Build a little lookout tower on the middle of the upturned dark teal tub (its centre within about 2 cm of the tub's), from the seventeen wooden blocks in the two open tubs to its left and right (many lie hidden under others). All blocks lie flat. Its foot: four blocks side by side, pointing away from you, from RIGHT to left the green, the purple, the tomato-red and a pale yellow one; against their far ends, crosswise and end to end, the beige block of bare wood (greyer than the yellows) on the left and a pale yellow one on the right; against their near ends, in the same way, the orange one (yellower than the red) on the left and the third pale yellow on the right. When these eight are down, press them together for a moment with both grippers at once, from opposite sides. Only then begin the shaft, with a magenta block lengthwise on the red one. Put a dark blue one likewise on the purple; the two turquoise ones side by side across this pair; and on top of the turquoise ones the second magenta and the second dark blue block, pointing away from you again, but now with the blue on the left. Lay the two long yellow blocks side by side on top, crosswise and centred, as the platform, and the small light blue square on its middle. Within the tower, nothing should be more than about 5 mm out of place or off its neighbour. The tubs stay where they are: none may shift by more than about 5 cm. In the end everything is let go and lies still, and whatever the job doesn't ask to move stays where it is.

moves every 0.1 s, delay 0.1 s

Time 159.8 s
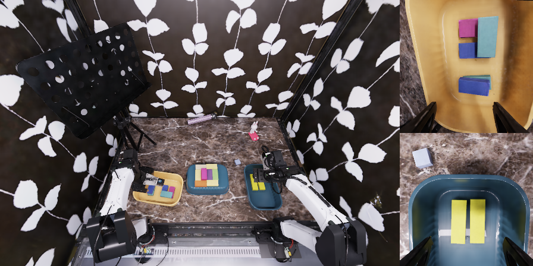C552 R585705338499593536600502498085 L439706329519597516479520404075

L500499498
L501499498
L501499498
hold
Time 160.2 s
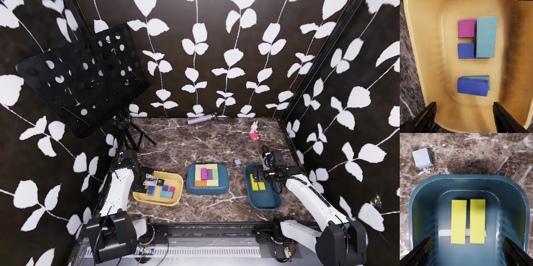C552 R585705338499593536600502498085 L438706329519597516480520404075

hold
hold
hold
L499507500
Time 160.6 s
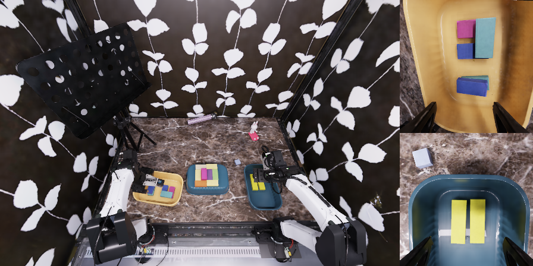C552 R585705338499593536600502498085 L439706328519597516480519404075

L497513500499501501500
L496525501493501500500
L494533504488501501500
L494535505487501501500
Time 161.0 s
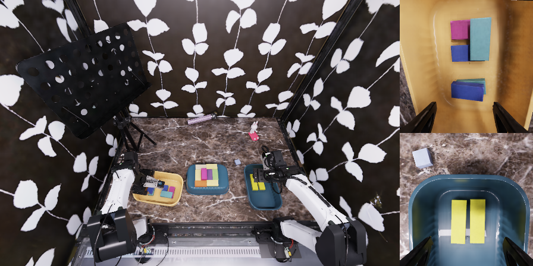C552 R585705338499593536600502498085 L439710327520597510479514403075

L494531504488501502500
L494521503493501503500
L495515503495500503500
L495508503498500503500
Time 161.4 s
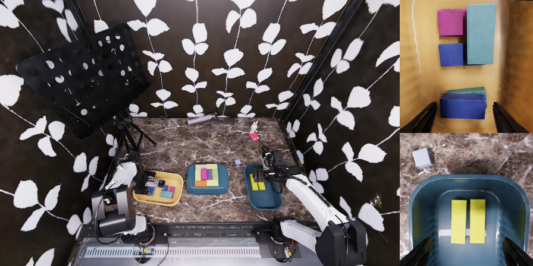C552 R585705338499593536600502498085 L438719327522597497480502402075

L495505503499500503500
L496504502499501503500
L496504501499501503500
L496504501498500503500
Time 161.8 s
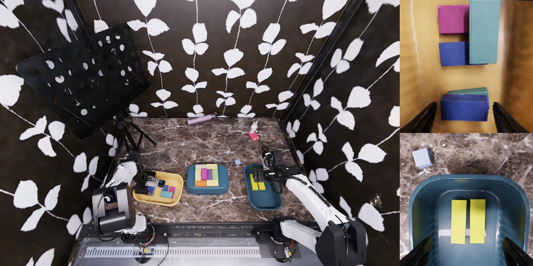C552 R585705338499593536600502498085 L438720328522598497480502402075

L496504501498500503500
L497503501
L498501502
L499499502
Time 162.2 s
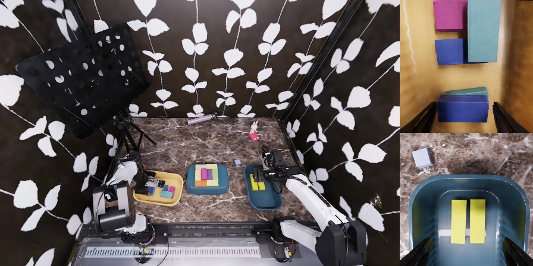C552 R585705338499593536600502498085 L437721327520598495479500402075

L499499502
L500499502
L500499502
L500499502
hold
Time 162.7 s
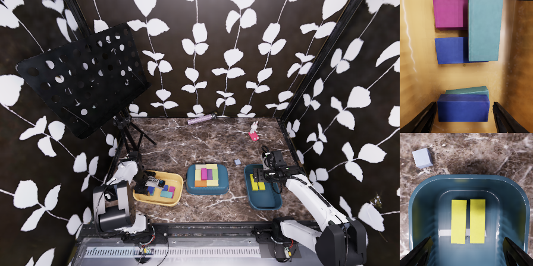C552 R585705338499593536600502498085 L437721328519598495480499402075

hold
hold
hold
L500499500500501500478
L500499500501501500478
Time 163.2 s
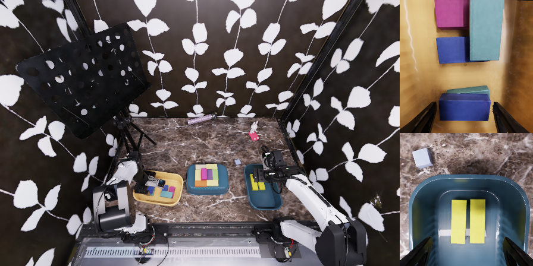C552 R585705338499593536600502498085 L437721328519598496480500402070

L500499500500501500488
L501500499500501500492
L500492499501500500492
L500483500501500500492
L500463500
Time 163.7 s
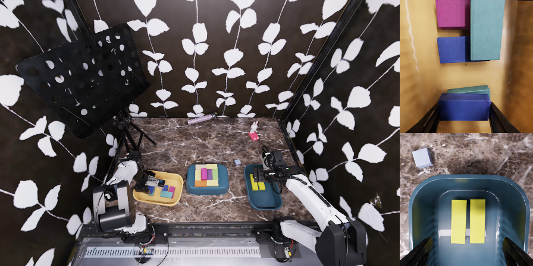C552 R585705338499593536600502498085 L437721328519598496480500402061

L501445498
L508441495
L517445490497498498490
L538466488494496497490
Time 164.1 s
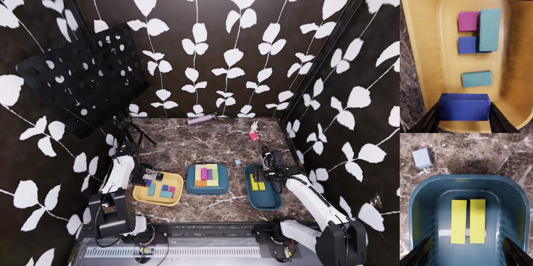C552 R585705338499593536600502498085 L437705332518598502479506402061

L554481490494494496490
L572491495495491496490
L580492502498487495490
L584491510501483494490
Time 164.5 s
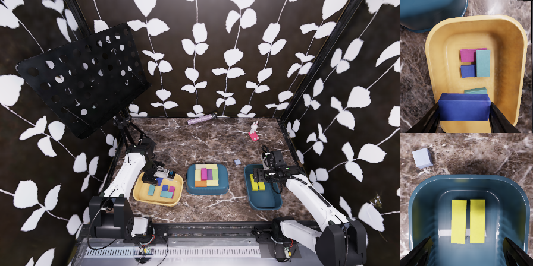C552 R585705338499593536600502498085 L455699330519598496476501403061

L585492516502480493490
L586494519502479493490
L587494521503480493490
L586494522504482494490
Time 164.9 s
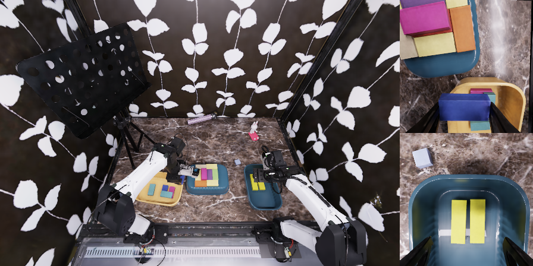C552 R585705338499593536600502498085 L483697331522598498483502401061

L583494523504483494490
L569498521503486496490
L557503519502488498490
L537505515501491500490
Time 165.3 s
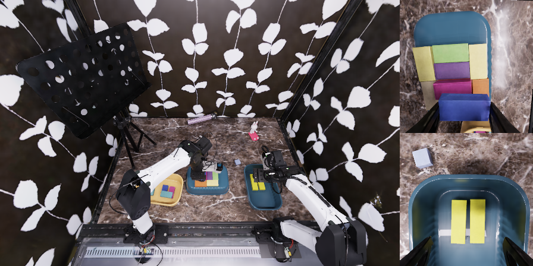C552 R585705338499593536600502498085 L508697335525597501493503400061

L525505512501493500490
L512502509502495500490
L506499508502496499490
L504498506502498499490
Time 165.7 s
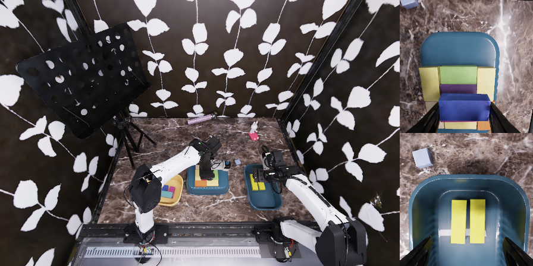C552 R585705338499593536600502498085 L516699337524597501498502400061

L504499506502498499490
L504499506
L503500505
L503500505
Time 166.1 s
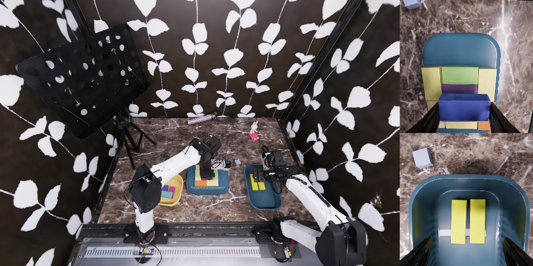C552 R585705338499593536600502498085 L516698338524597502499502400061

L503500504
L503500503
L502499502
L501499501
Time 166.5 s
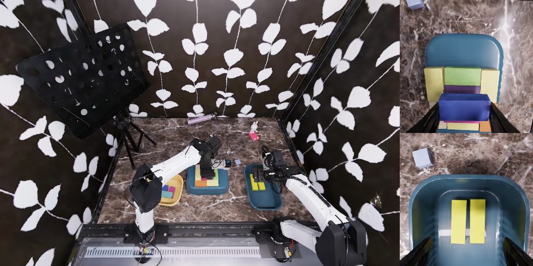C552 R585705338499593536600502498085 L516699339524597503500503400061

hold
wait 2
L501501499
L503502498499500499490
L502506498498500500490
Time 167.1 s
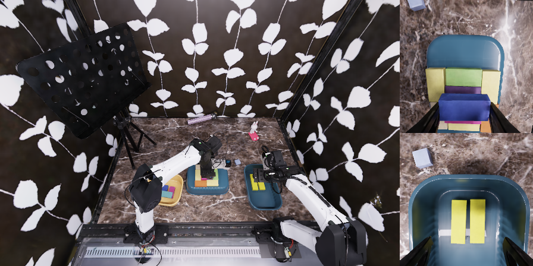C552 R585705338499593536600502498085 L517698339525597503500504400061

L501510498497500501490
L500513498497500502490
L500514497496500503490
L499511499497500502490
